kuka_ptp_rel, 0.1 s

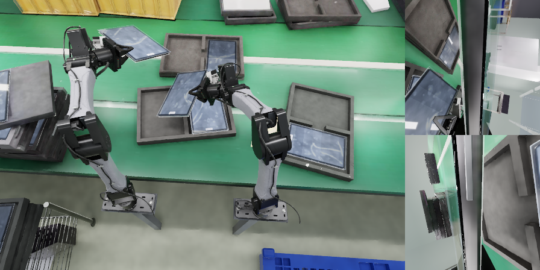R joints 21 111 84 -13 -46 58, 428 38 168, 23 86 -45, -12 -43 -89, 9. L joints 18 102 101 -31 54 -65, 488 271 328, 71 -63 -33, 28 -18 94, 9. Camera -195 -30 963, 47 2 -88, 6 -100 1

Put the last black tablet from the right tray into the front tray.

R: PTP_REL {A1 1.77, A2 3.91, A3 5.41, A4 -3.49, A5 -1.41, A6 -1.77}
R: GRIP(0.0)
L: GRIP(0.0)
